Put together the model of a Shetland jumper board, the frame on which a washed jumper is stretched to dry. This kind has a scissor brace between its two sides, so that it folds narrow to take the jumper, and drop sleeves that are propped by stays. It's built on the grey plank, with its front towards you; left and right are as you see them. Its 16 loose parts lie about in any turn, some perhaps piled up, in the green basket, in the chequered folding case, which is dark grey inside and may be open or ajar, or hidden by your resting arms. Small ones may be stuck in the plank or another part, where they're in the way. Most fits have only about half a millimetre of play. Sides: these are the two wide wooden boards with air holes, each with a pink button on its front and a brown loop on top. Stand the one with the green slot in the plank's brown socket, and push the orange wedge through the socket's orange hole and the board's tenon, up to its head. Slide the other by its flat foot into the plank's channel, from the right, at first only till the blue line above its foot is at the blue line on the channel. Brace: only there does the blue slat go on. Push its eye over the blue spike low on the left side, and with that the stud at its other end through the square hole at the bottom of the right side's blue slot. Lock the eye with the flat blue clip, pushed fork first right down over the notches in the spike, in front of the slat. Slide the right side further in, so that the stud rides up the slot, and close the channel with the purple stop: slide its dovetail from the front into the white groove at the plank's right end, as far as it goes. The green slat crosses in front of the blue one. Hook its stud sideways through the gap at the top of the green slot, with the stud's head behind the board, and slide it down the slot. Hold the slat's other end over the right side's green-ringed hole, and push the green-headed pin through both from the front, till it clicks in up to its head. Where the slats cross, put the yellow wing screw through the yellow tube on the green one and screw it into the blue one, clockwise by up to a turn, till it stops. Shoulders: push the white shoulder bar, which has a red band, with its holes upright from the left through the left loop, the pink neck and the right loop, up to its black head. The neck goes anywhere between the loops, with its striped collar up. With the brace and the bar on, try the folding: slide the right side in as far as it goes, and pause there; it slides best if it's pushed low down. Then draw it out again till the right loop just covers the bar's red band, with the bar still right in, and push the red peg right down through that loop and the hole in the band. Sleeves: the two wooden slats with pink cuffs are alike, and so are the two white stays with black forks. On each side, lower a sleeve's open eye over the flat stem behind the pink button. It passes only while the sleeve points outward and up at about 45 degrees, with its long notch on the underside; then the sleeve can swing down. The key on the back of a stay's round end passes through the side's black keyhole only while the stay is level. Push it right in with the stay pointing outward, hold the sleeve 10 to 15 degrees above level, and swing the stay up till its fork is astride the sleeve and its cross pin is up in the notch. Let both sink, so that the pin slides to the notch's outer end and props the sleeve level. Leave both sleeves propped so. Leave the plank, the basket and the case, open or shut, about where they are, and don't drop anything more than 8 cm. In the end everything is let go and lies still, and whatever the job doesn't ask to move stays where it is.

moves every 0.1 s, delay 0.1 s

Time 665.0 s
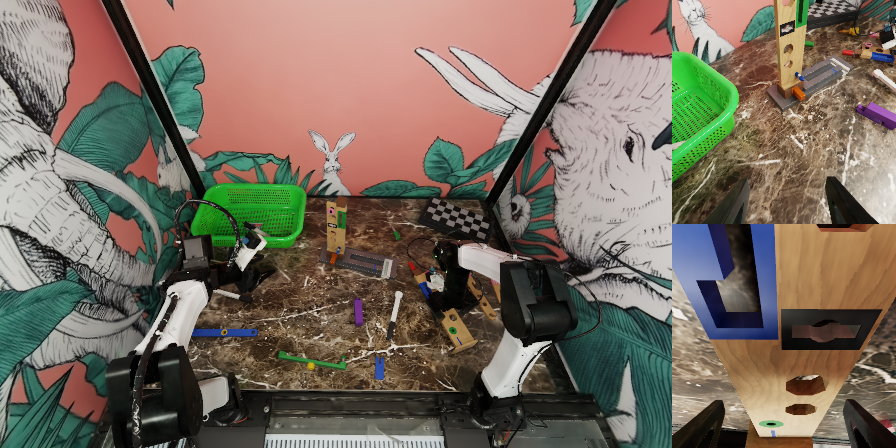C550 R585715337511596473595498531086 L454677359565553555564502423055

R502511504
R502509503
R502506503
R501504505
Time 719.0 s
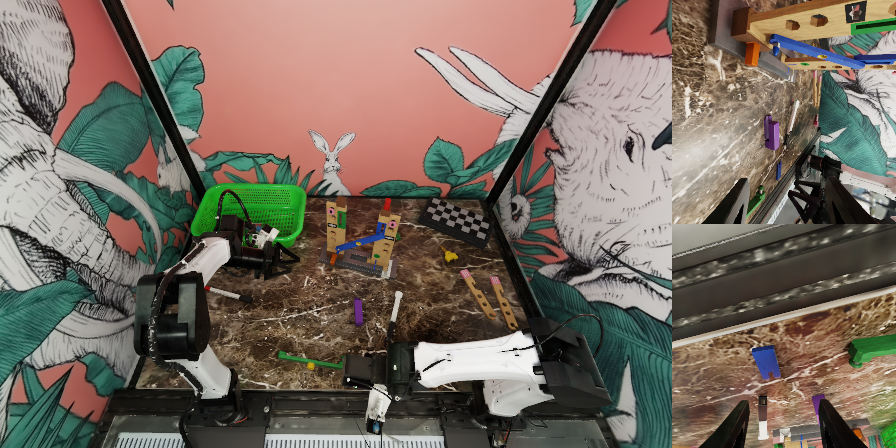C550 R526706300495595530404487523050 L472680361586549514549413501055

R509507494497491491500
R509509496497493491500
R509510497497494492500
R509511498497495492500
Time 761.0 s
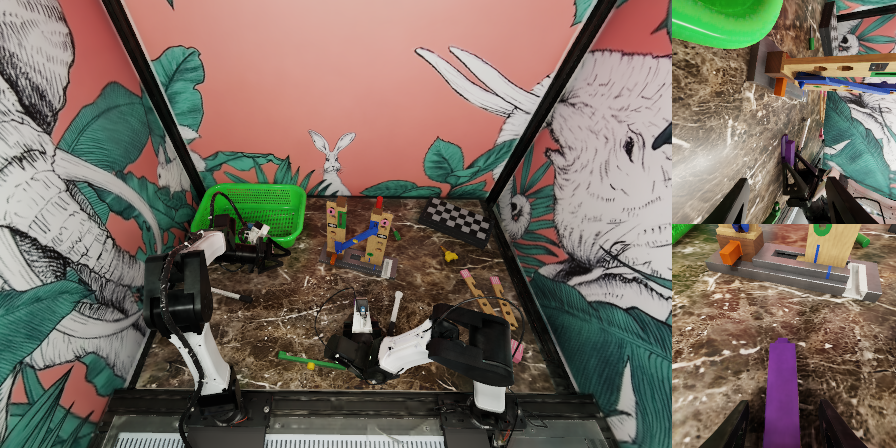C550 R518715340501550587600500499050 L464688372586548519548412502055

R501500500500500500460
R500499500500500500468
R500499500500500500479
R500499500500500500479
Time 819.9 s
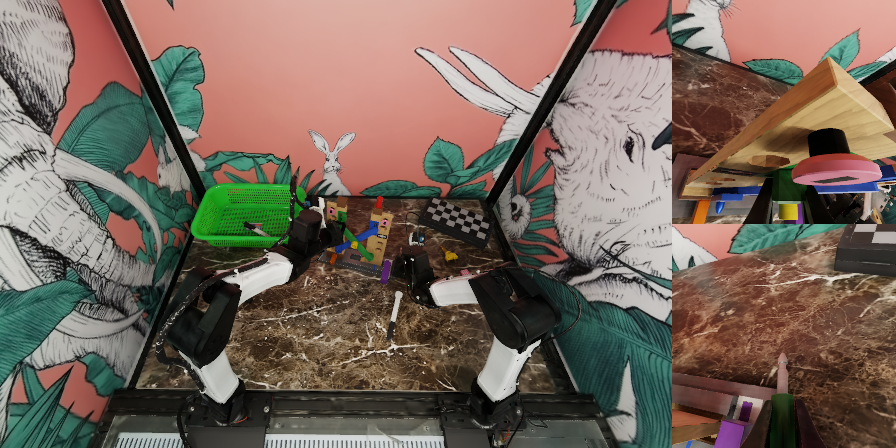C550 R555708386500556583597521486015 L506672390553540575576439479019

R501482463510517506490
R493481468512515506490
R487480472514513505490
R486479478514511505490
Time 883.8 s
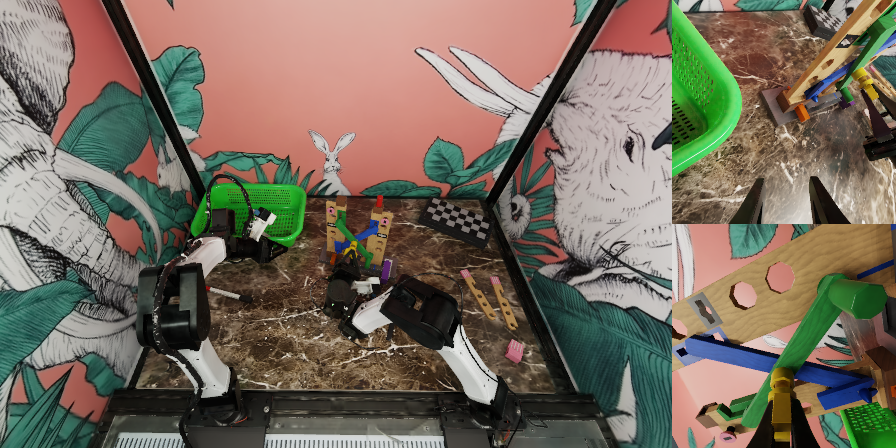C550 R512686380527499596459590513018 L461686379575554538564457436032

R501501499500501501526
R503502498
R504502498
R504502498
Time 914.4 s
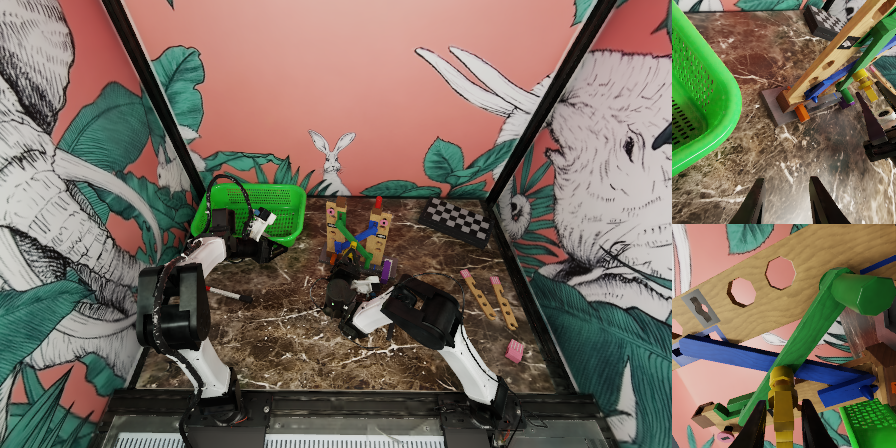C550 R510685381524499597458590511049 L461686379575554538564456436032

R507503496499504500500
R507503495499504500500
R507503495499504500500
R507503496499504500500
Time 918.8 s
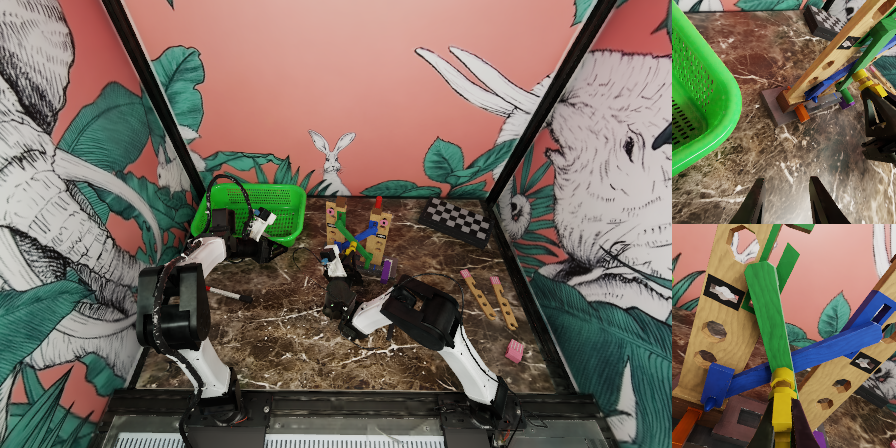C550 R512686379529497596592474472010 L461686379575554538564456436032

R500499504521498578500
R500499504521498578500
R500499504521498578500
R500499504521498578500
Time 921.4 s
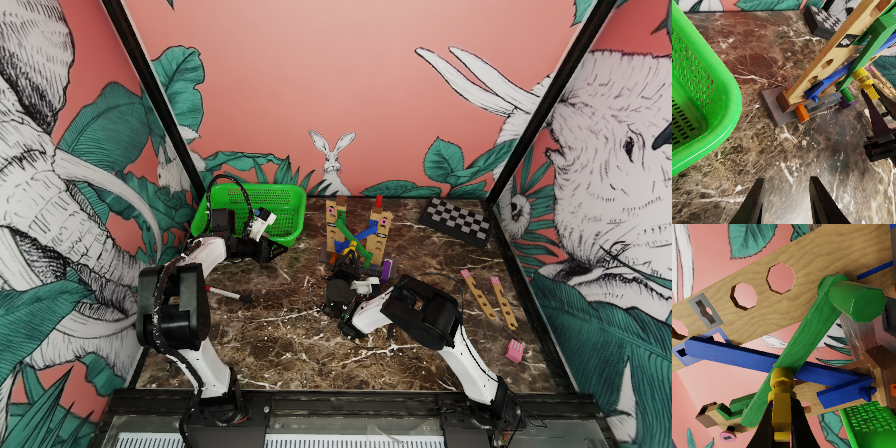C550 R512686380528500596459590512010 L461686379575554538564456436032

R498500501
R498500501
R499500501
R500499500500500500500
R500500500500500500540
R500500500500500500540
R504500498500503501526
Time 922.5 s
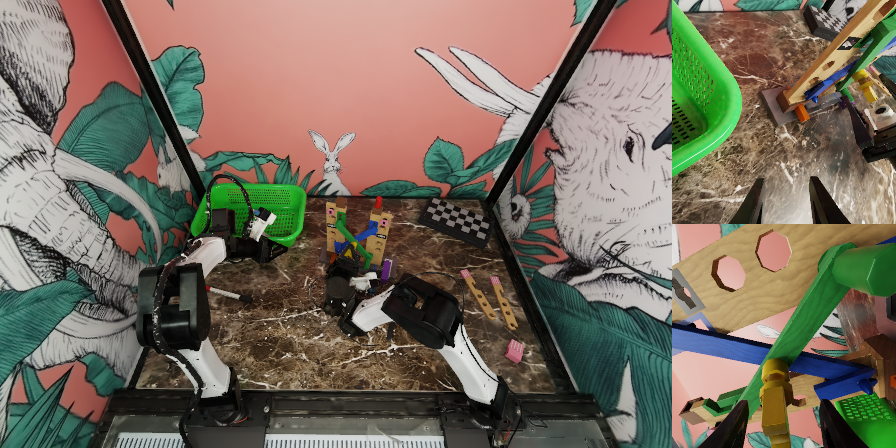C550 R509686382521500598460591509051 L461686379575554538564456436032

R512501494500507502500
R509500495495506480500
R506500495489505458500
R503500496484504439500
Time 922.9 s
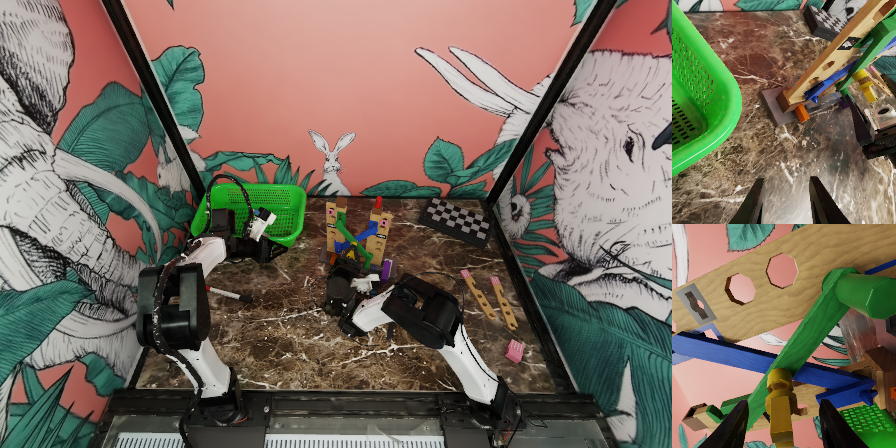C550 R512686381527500596472596508051 L461686379575554538564456436032

R501500496480503429500
R500501496479502424500
R499502496478501422500
R498501496477501420500
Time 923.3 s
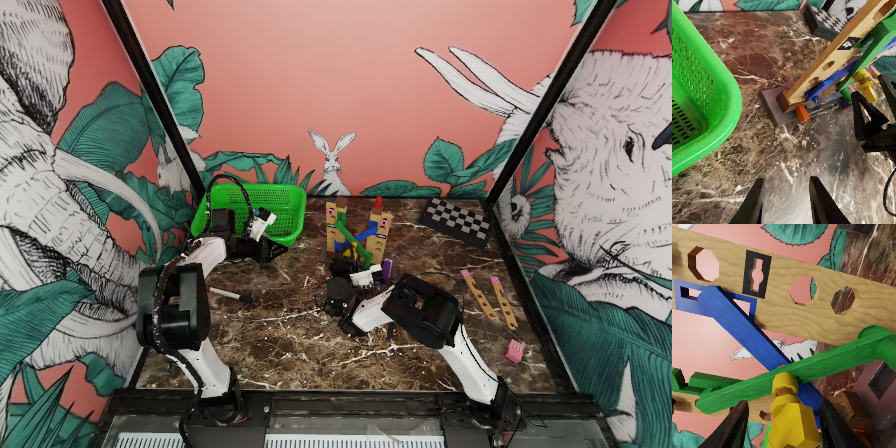C550 R512686381529499596537592489051 L461686379575554538564456436032

R498501496477501420500
R497500496477501419500
R498501497477501419500
R498500496478501419500
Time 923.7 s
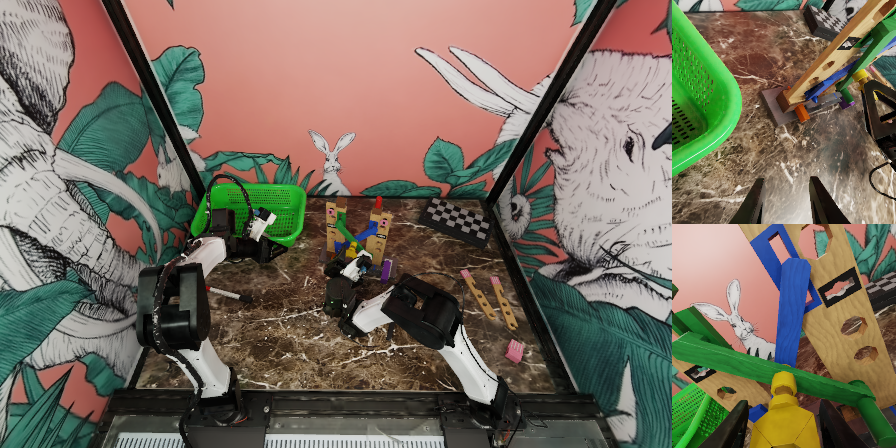C550 R512686380529498596585547475051 L461686379575554538564456436032

R498500497478501419500
R498500496478501419500
R498500496478501420500
R497501496478501421500
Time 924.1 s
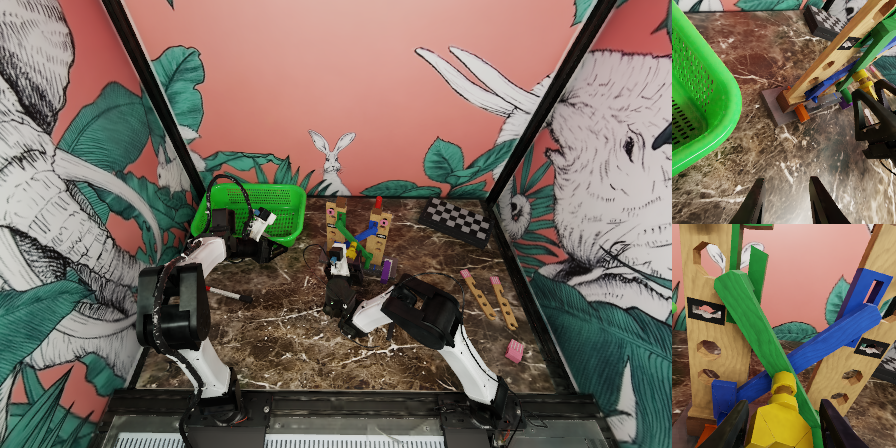C550 R513686380529497596591469472051 L461686379575554538564456436032

R497500496479501421500
R498500497485501443500
R498500497491500465500
R499500497496500483494
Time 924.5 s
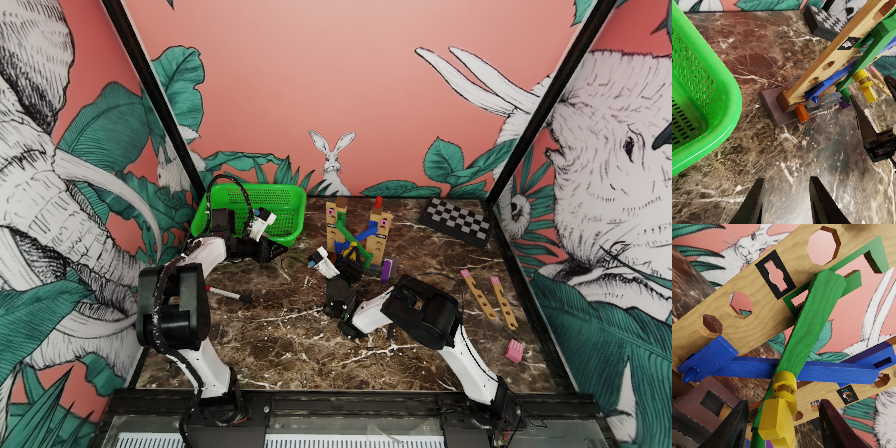C550 R512686380527497596546413484051 L461686379575554538564456436032

R499500497498500492494
R499500497499499497488
R499500497500499499488
R499500498500499500488
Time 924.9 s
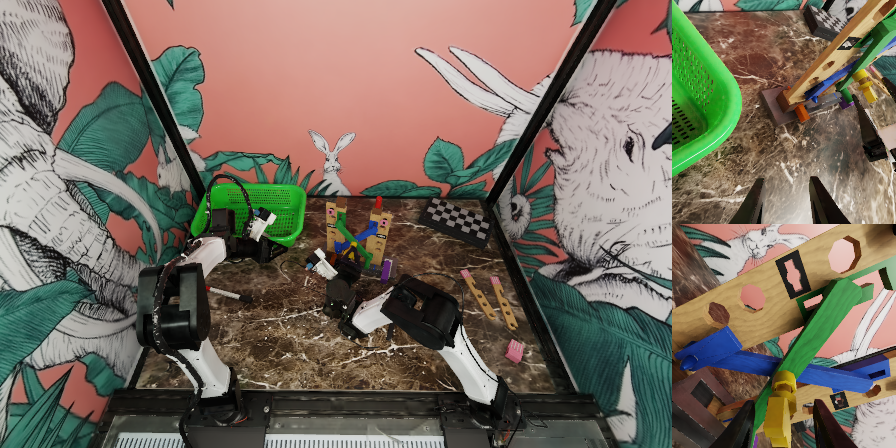C550 R512686379527497596540409486039 L461686379575554538564456436032

R498498499501500501488
R499498500501500502488
R499498500501500502488
R499499501501500501488
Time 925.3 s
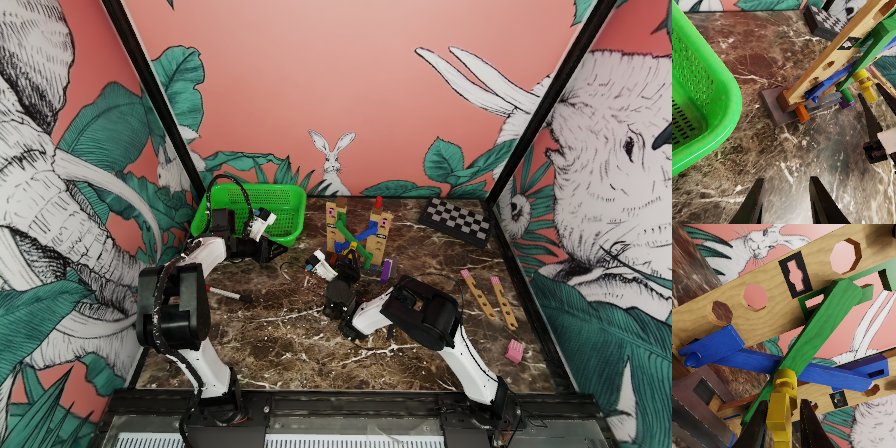C550 R512686379527497596539409486020 L461686379575554538564456436032

R500499501501500501490
R500499501500500501492
R499501501500500500494
R499501501500500500495
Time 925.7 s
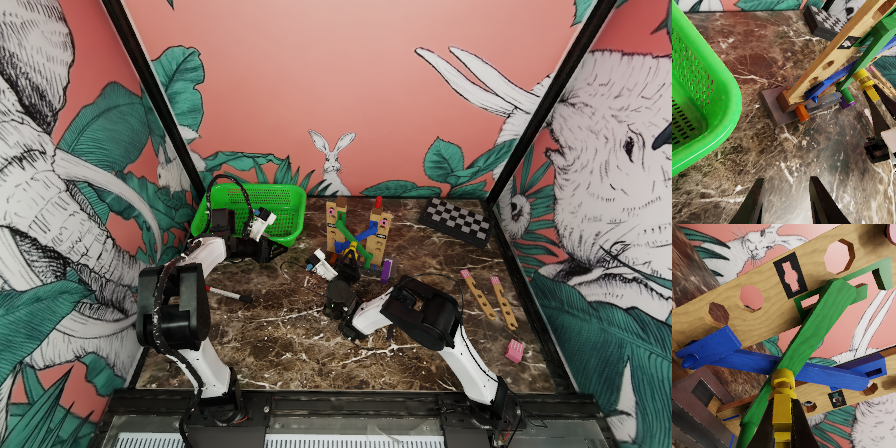C550 R512686379527496596540410485010 L461686379575554538564456436032

R499501500500500500495
R500501501506499522504
R500501502512499543500
R500501502516498561500
R500501503519498571500
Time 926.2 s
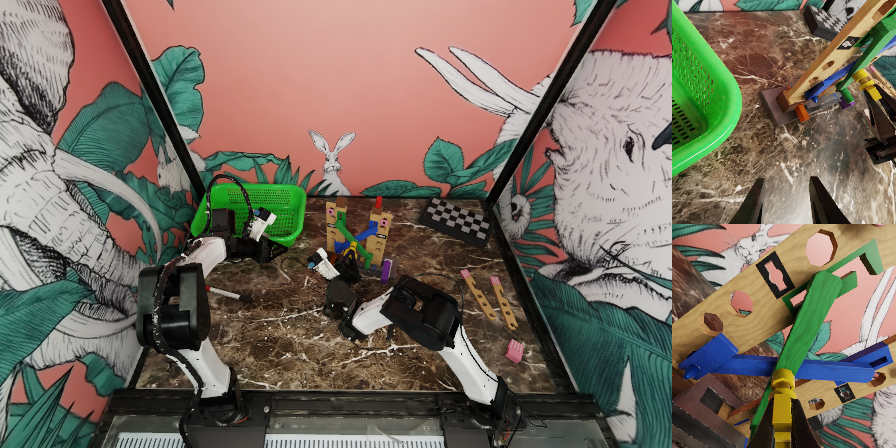C550 R512686379527496596558421480010 L461686379575554538564456436032

R500501503520498576500
R500501503521498578500
R500501503521498578500
R500501504521498578500
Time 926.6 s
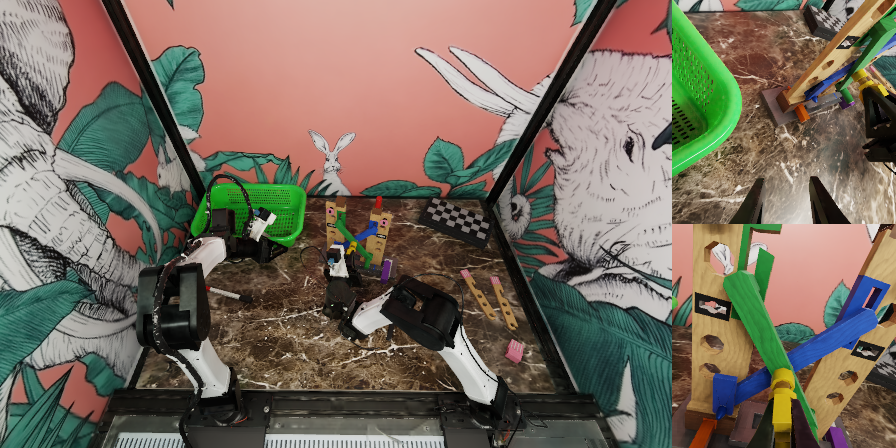C550 R512686379529497596594483471010 L461686379575554538564456436032

R500501504521497578500
R500502504521497578500
R500502504521497579500
R500502504521497578500
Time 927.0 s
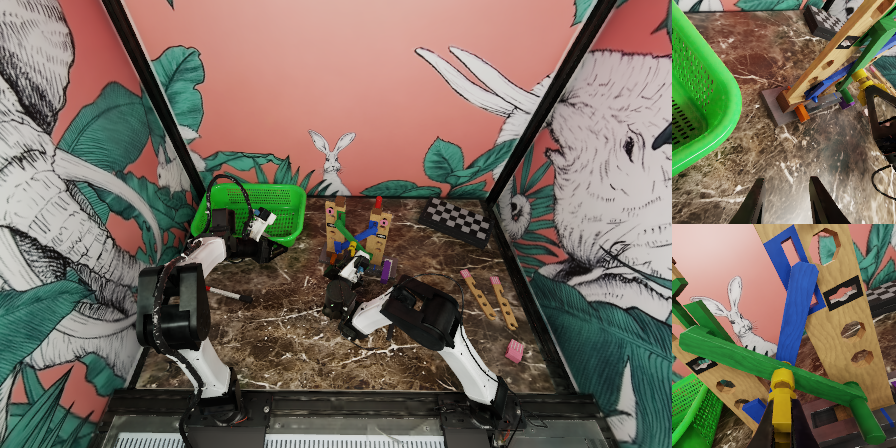C550 R512686379529498596579557477010 L461686379575554538564456436032

R500501504521497578500
R499501505521497578500
R499501505521497578500
R499501505521497577500
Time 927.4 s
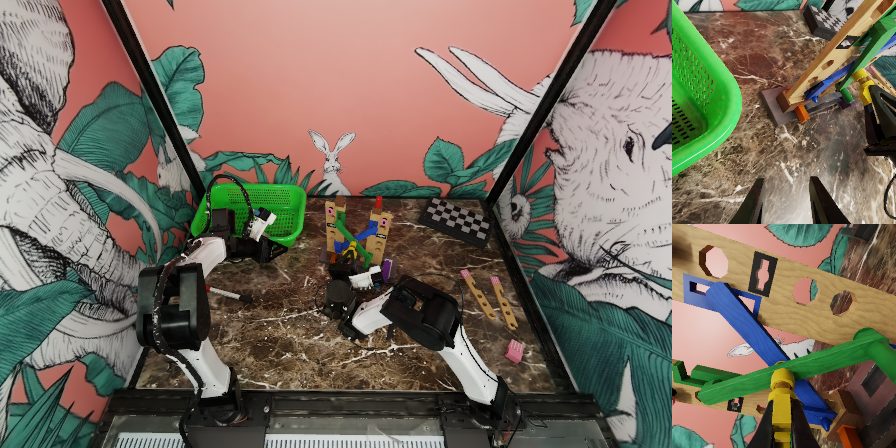C550 R512686379529499596516599496010 L461686379575554538564456436032

R499500505516497555500
R498500504510497533500
R498500504505498516500
R498501504502498508500
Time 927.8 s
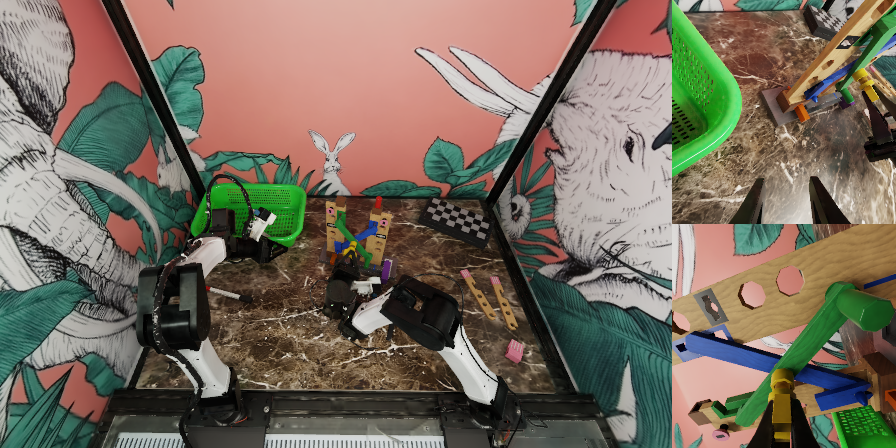C550 R512686379528500596464593511010 L461686379575554538564456436032

R498501504501498504500
R498501505
R497501504
R497501503
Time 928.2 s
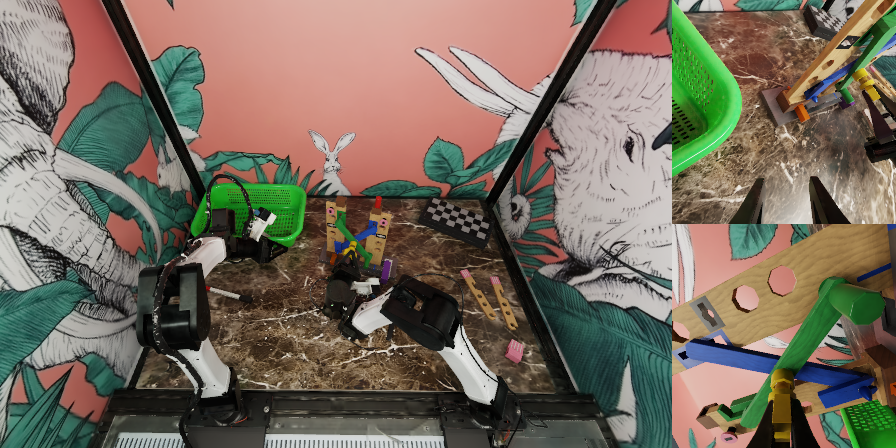C550 R512686379528500596458590513010 L461686379575554538564456436032

R498501503
R498501502
R497501502
R498501502
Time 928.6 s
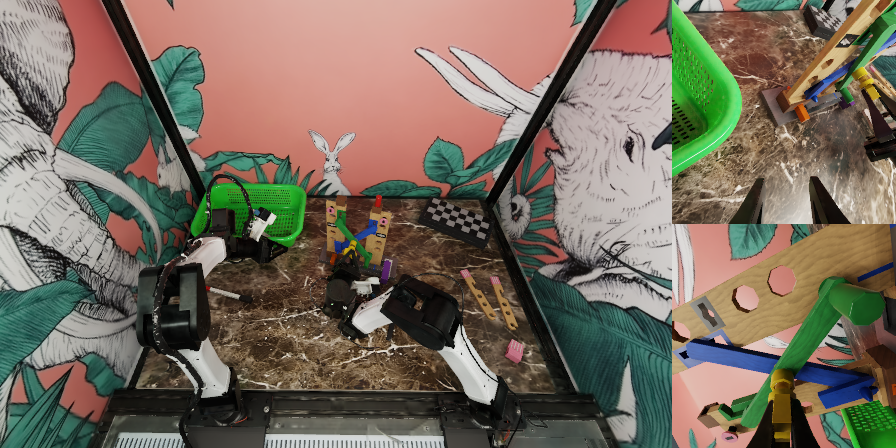C550 R512686380528500596458590513010 L461686379575554538564456436032

R498501501
R498501501
R498501501
R498501501
R498501501
R498501501
R499501501500499499500
R500500500500500500500
R500500500500500501540
R500500500500500501540
R504500499500503502526
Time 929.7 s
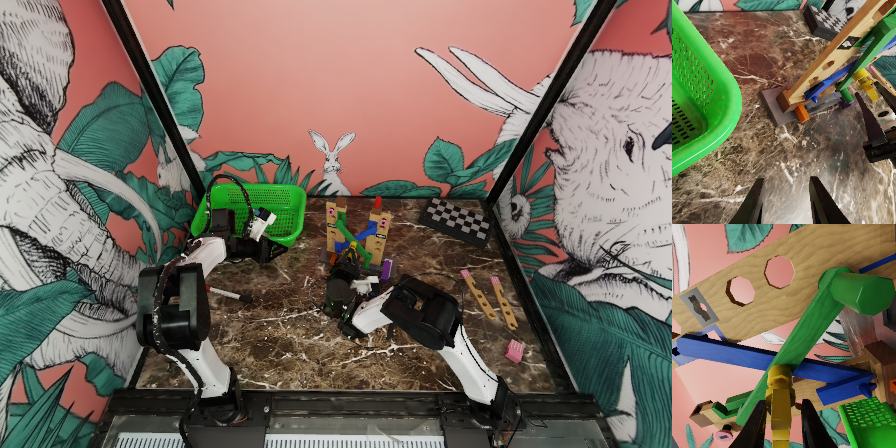C550 R510686380524500597459591510037 L461686379575554538564456436032

R510500496500506503500
R512499495500508503500
R514499494501509504500
R514498494501509504500
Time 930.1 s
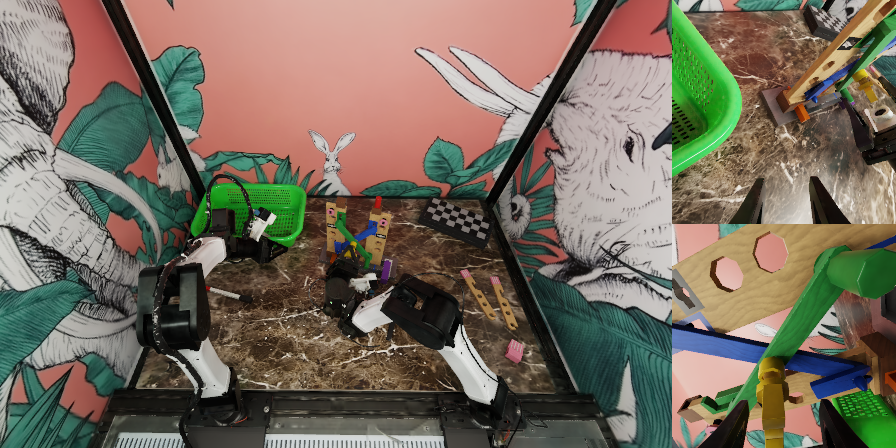C550 R508686381520500598460591508051 L461686379575554538564456436032

R513498494501509504500
R512499495495508481500
R509499496489507458500
R506500497484505439500
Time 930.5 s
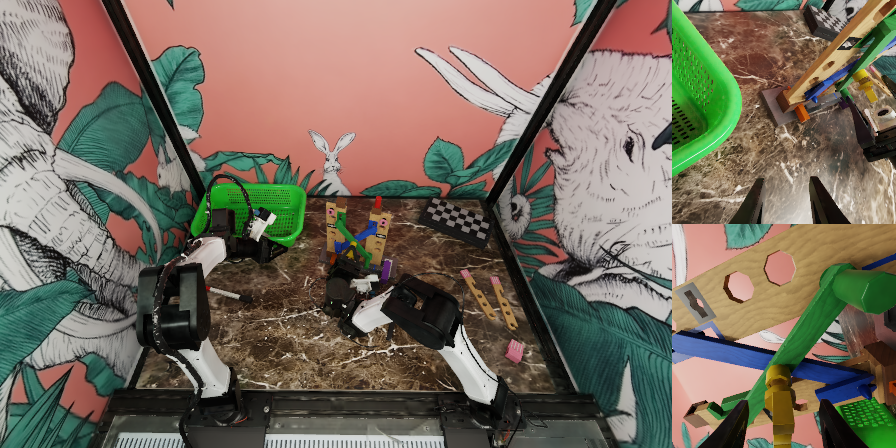C550 R511686381525500597465593509051 L461686379575554538564456436032

R504500497481504429500
R503500497479504424500
R502501497478503421500
R502501497478503419500
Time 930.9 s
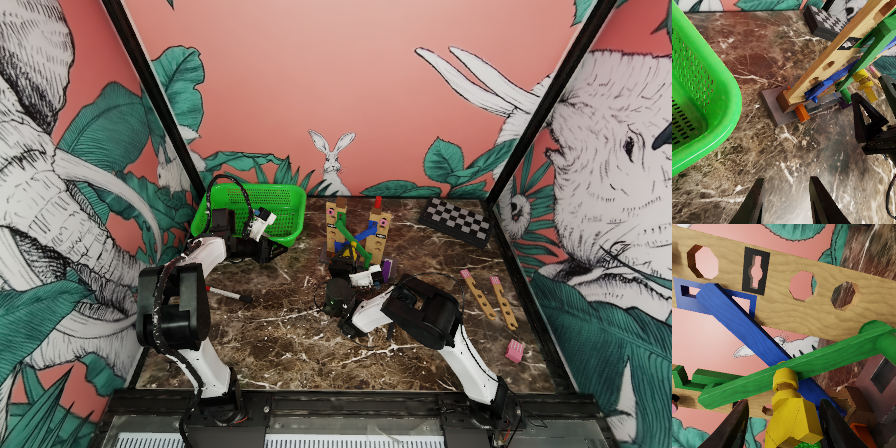C550 R511686380527499596527596493051 L461686379575554538564456436032

R501501497477503418500
R501501497477503418500
R501501497477503418500
R500501496477503418500
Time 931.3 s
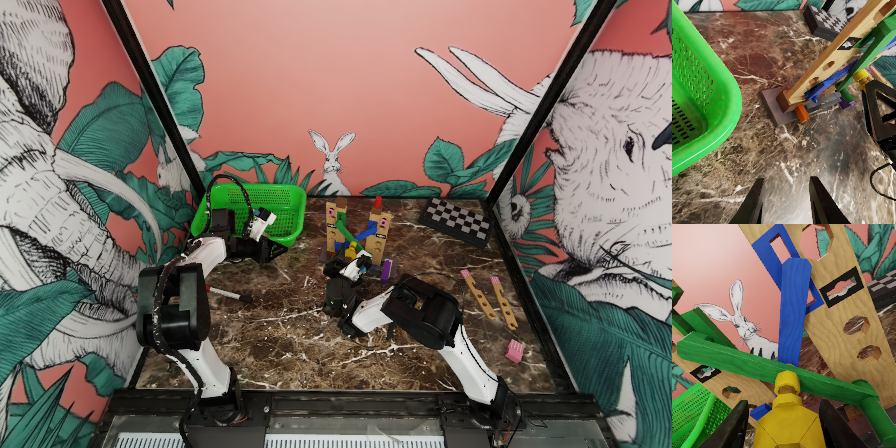C550 R512686380528498596588540475051 L461686379575554538564456436032

R500501496477502418500
R500501496477502418500
R500501496478502419500
R500500496478502419500
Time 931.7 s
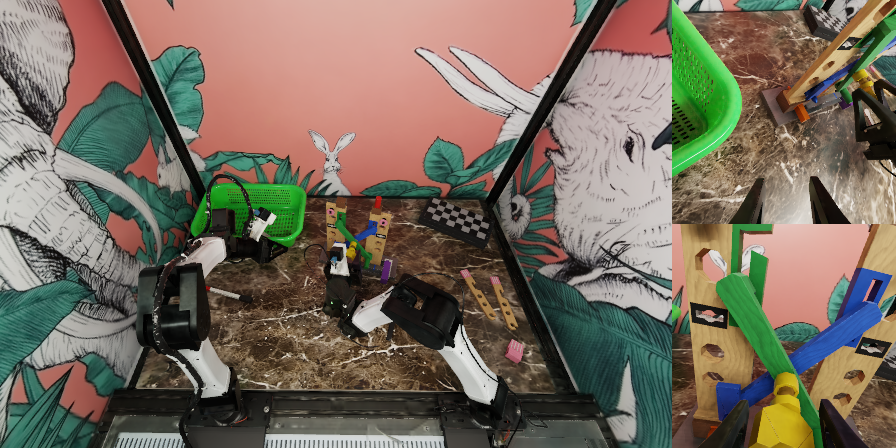C550 R512686380528497596592472472051 L461686379575554538564456436032

R499500495478502419500
R499500495484502441500
R499500495490501463500
R499500496495500481494
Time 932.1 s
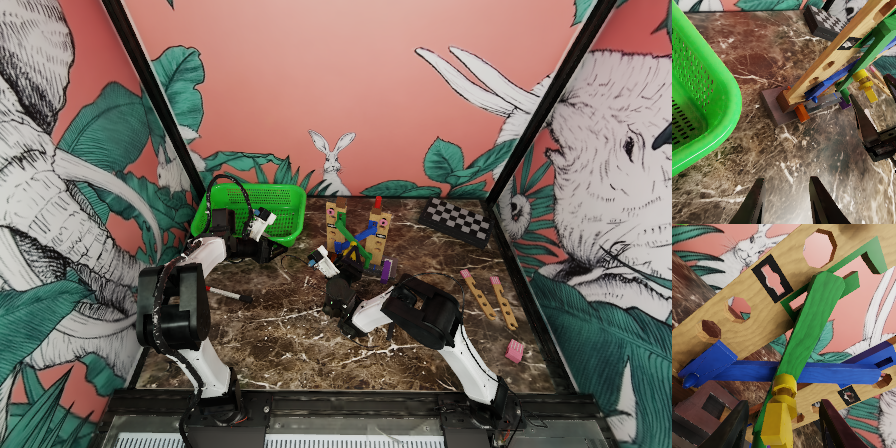C550 R512686380527497596552416483051 L461686379575554538564456436032

R499500496498500491494
R499500496499500495488
R500500495499500498488
R499500496500500500488
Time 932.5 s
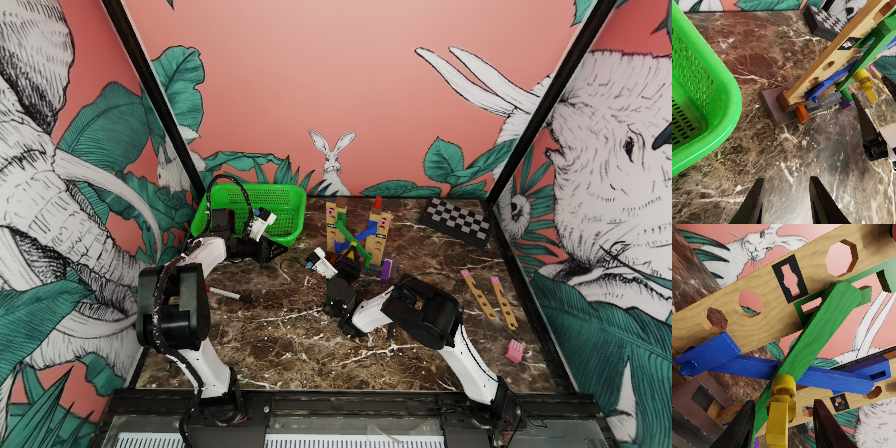C550 R512686380527497596541410485039 L461686379575554538564456436032

R500500497500500501488
R501499498500500501488
R501499499501501501488
R501498500501501501488
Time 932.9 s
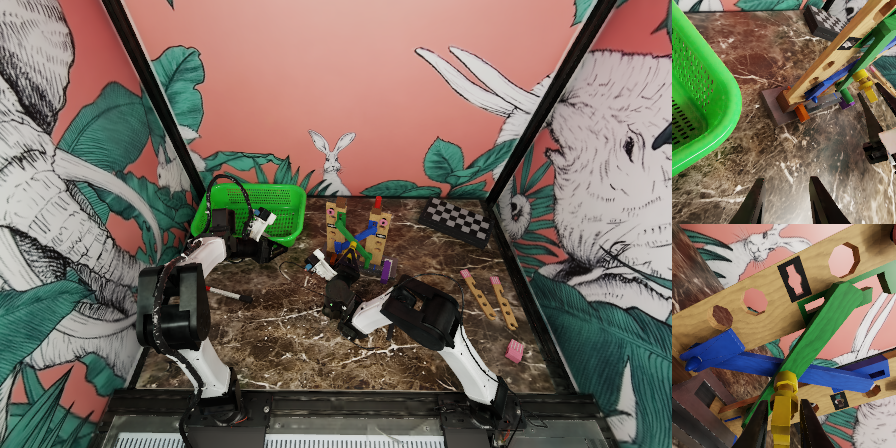C550 R512686379526497596540409486018 L461686379575554538564456436032

R500497500501500502490
R499499500500500501492
R499499500500500501494
R499500500500500500495
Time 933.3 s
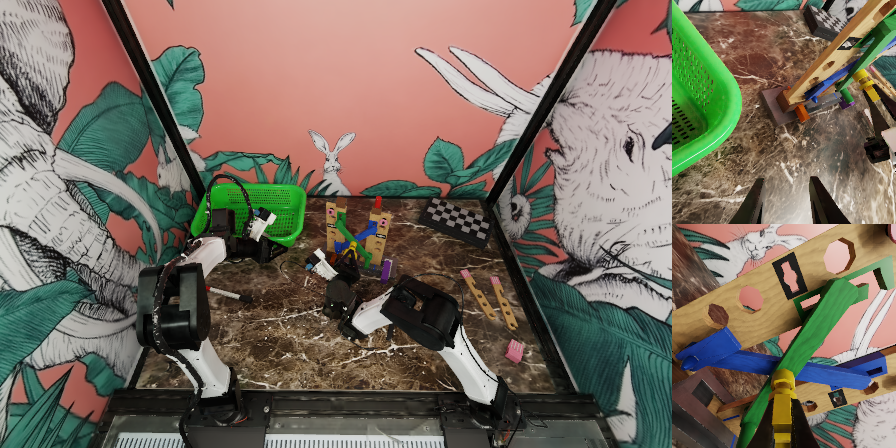C550 R512686379527496596541410485010 L461686379575554538564456436032

R499500501500499500495
R499500501506499522504
R500500502512499543500
R500500502516498561500
R500500502519498570500
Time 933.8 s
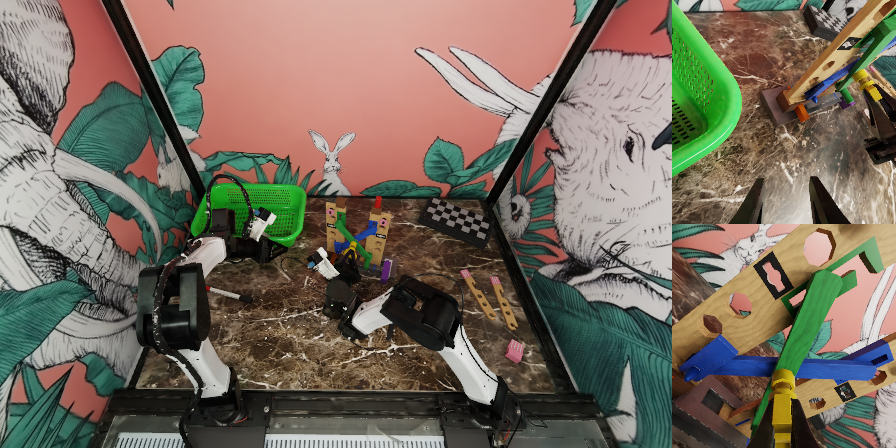C550 R512686379528496596560422480010 L461686379575554538564456436032

R500500503520498574500
R500500503520498576500
R500500503521498577500
R500500504521498578500
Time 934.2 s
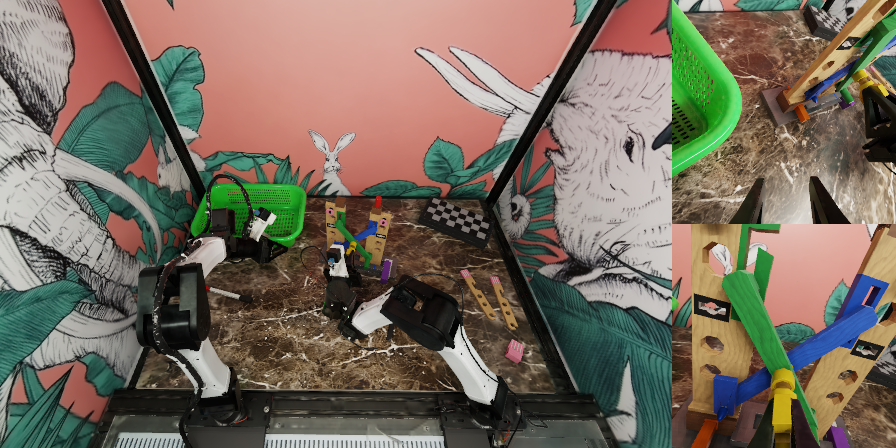C550 R512686379529497596594484471010 L461686379575554538564456436032

R500500504521498578500
R500500504521498578500
R500500504521497578500
R500500505521497577500
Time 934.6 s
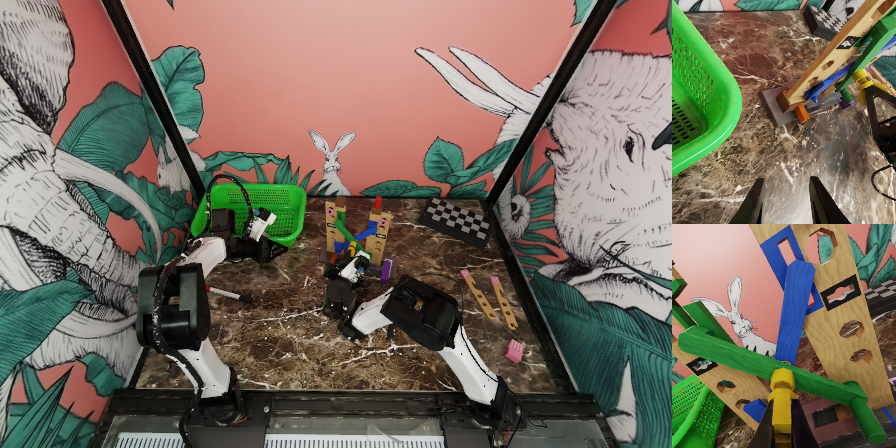C550 R512686379529499596572566479010 L461686379575554538564456436032

R500500505521497577500
R500500505521497577500
R500500505521497577500
R499500505521497577500
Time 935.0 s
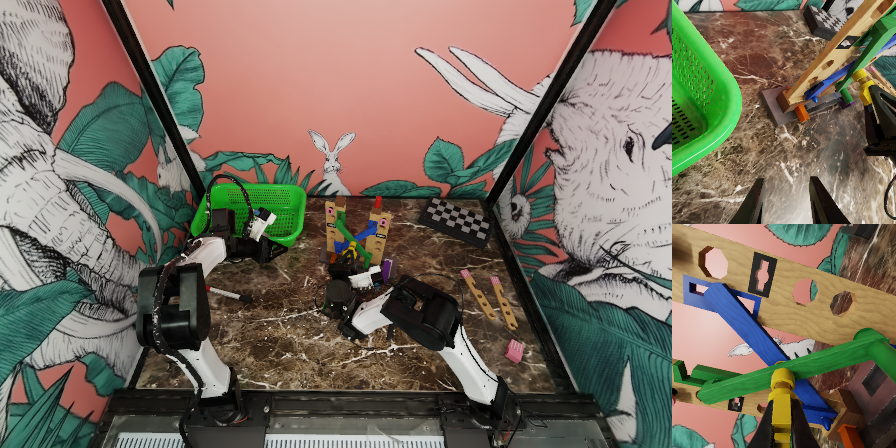C550 R512686379529500596506600499010 L461686379575554538564456436032

R499499505515498555500
R499499505509498534500
R499499505504499516500
R499499505502499507500
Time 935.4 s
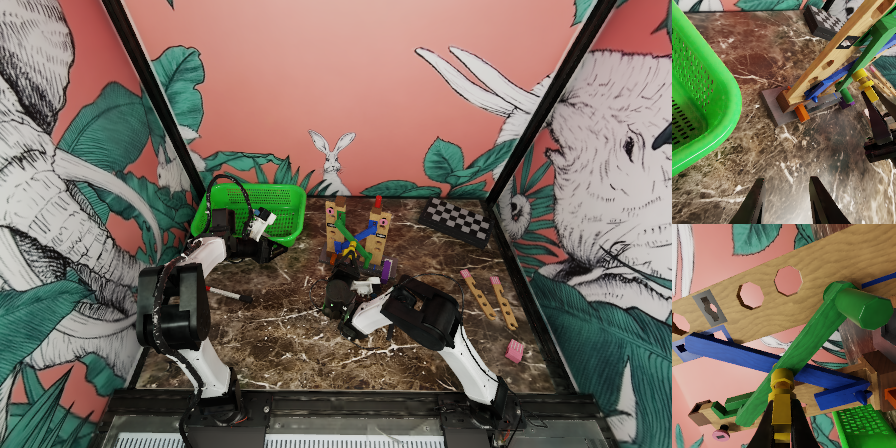C550 R512686379528500596461591511010 L461686379575554538564456436032

R499499505
R499498505
R499498505
R498499504
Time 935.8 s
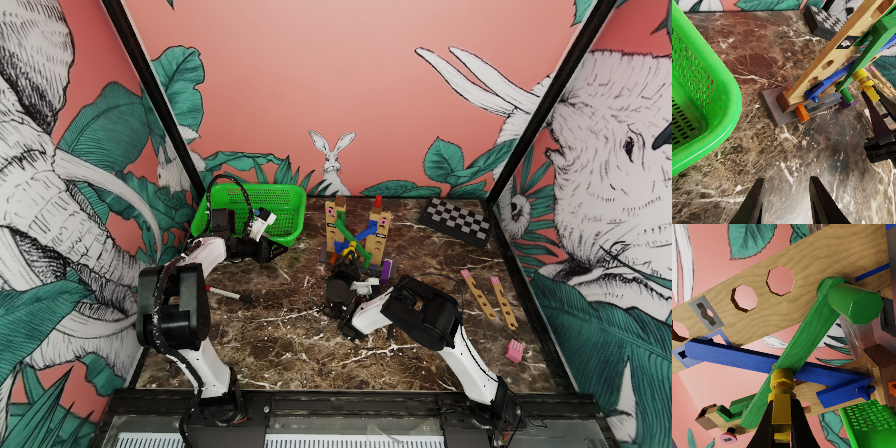C550 R512686379528500596458590512010 L461686379575554538564456436032

R498499503
R498499503
R498499503
R498499503
R498499503
R498499502
R498499502
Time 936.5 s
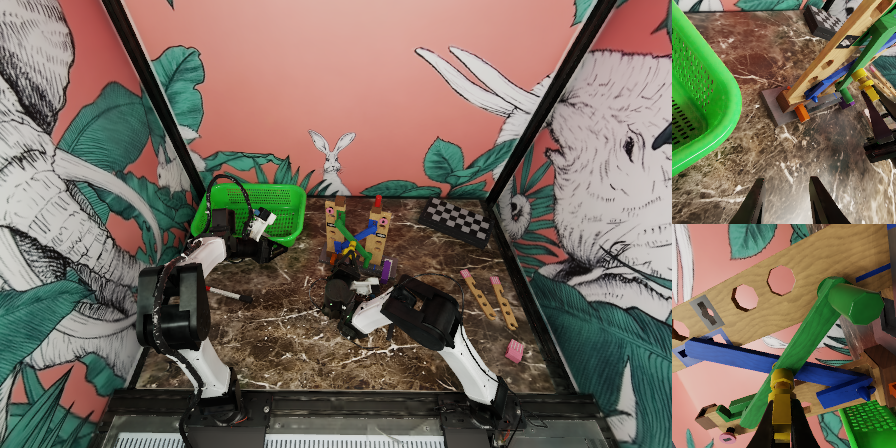C550 R512686379528500596459590512010 L461686379575554538564456436032

R498499502
R498499502
R498499502
R499499501
R500500501500500500500
R500500501500500500540
R500500501500500500540
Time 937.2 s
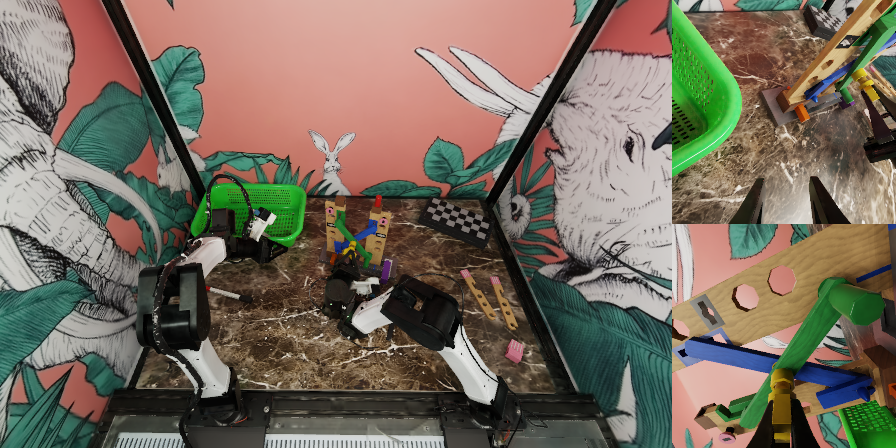C550 R511686380528500596459591512018 L461686379575554538564456436032

R503501498500502500526
R506504494499503500500
R506504493499504500500
R507504494499504500500
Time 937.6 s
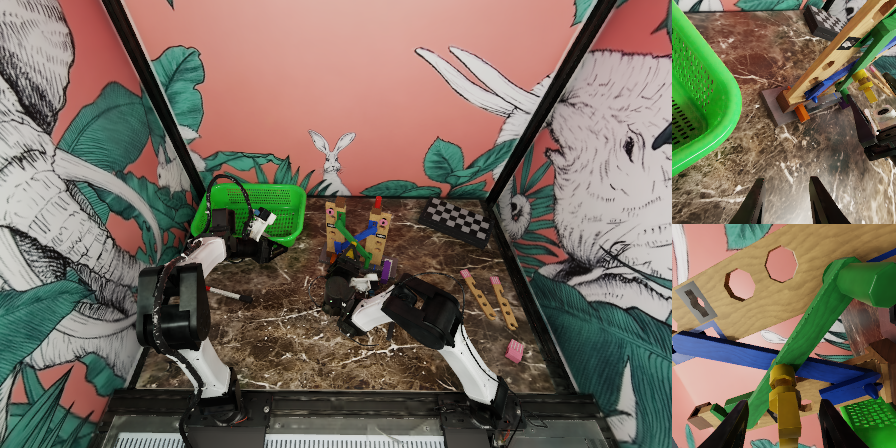C550 R510685381525500597459591511051 L461686379575554538564456436032

R507504495499504500500
R505503496
R502502496494502479500
R500500497488501458500
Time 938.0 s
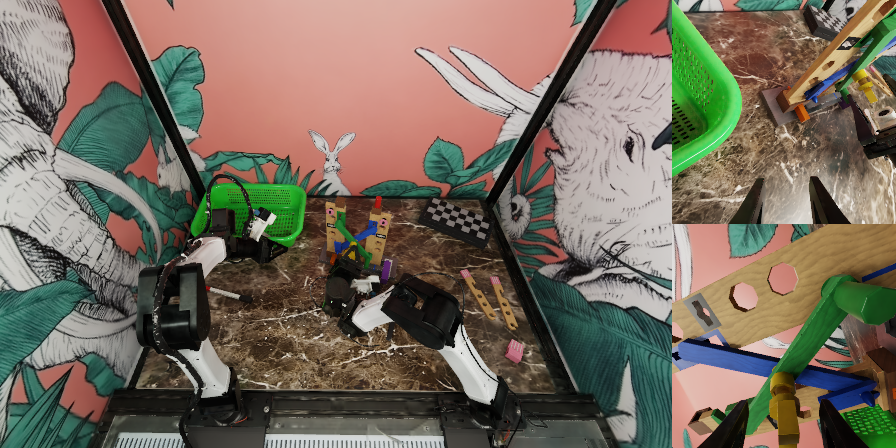C550 R512686381528500596461592511051 L461686379575554538564456436032

R498500497483500439500
R497499498480500430500
R496499498479500425500
R496499498478500423500
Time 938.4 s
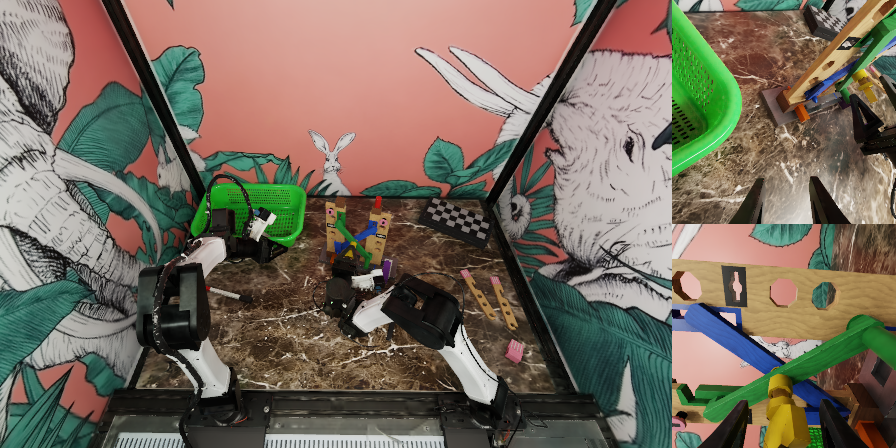C550 R513687380530500595513599496051 L461686379575554538564456436032

R496498498478500422500
R496499497478500421500
R495499497478500420500
R495499497479500420500
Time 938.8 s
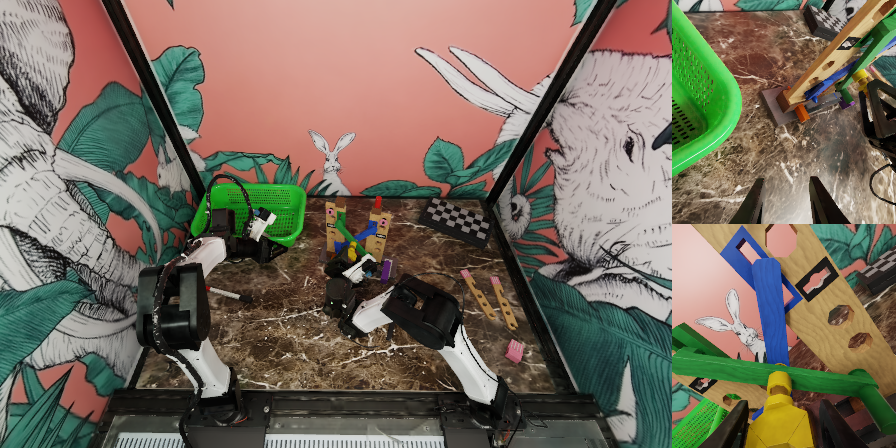C550 R513687380530499595575562477051 L461686379575554538564456436032

R496499498479500421500
R496499498479501421500
R496501498479501421500
R496501498479501421500
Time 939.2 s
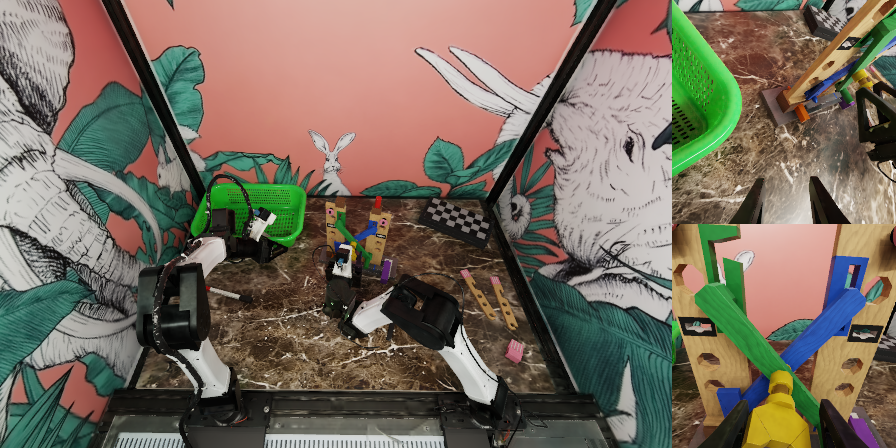C550 R513686380530497595595487470051 L461686379575554538564456436032

R495502498479501422500
R496503498479501422500
R496504498485500444500
R496504498491499465500
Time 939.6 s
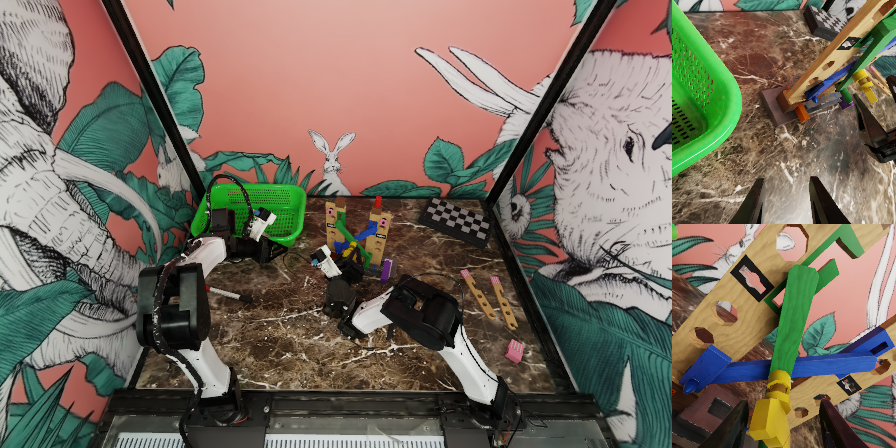C550 R513685379528496596552417481051 L461686379575554538564456436032

R496504499496499483494
R496503499498499492494
R496503499500499497488
R496503499500498499488
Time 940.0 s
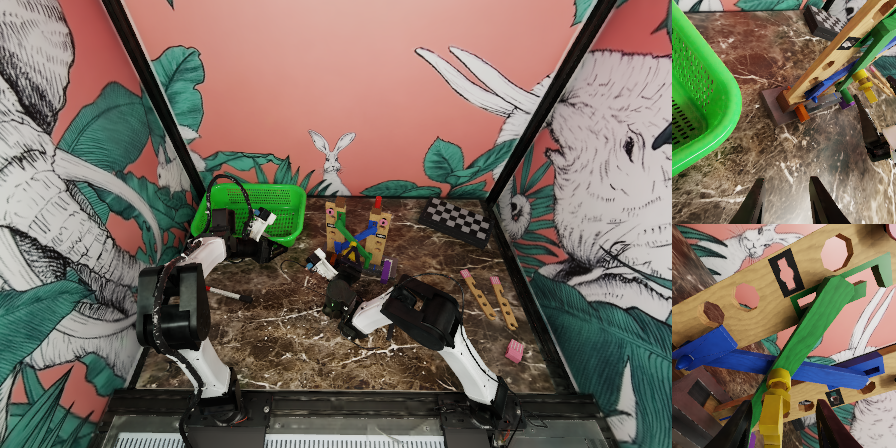C550 R513685379528496596539409485044 L461686379575554538564456436032

R496503499501498500488
R497504500501499501488
R498504500500499501488
R498505500500499500488
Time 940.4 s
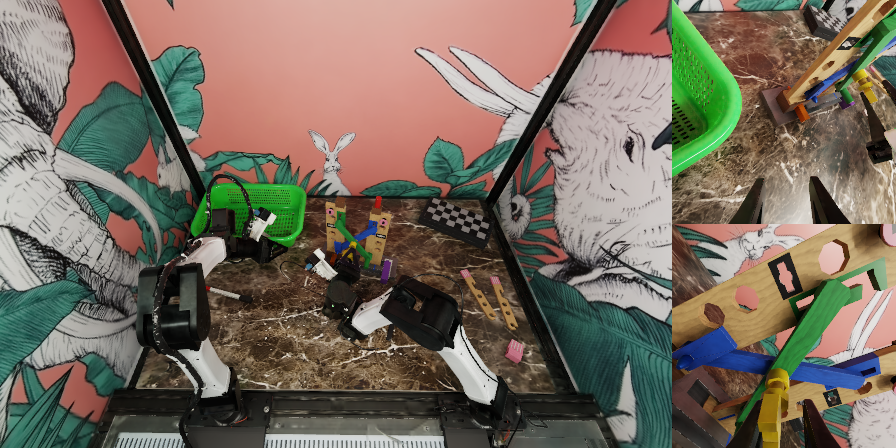C550 R512685379528495596539409484025 L461686379575554538564456436032

R498502501500499501488
R499502501500499501490
R499501501500499501492
R499500500500500500494
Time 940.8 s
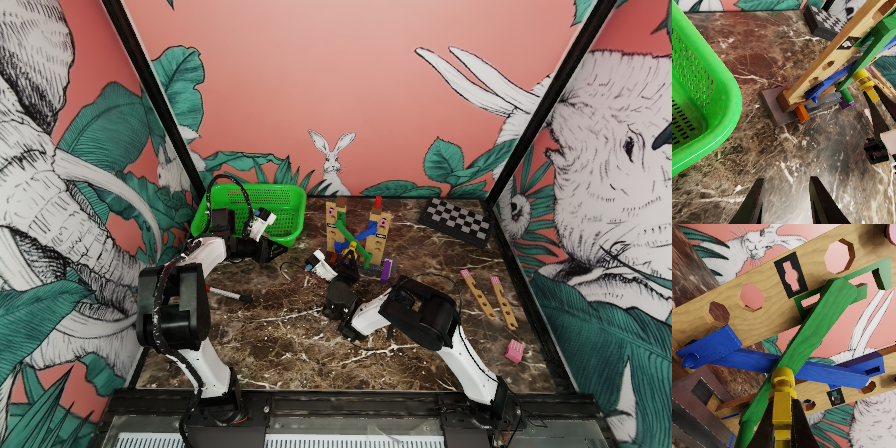C550 R512686379527496596539409485010 L461686379575554538564456436032

R499500501500500500495
R499500501500500500495
R499500501506499521504
R499500502512498543500
R500500502517498561500
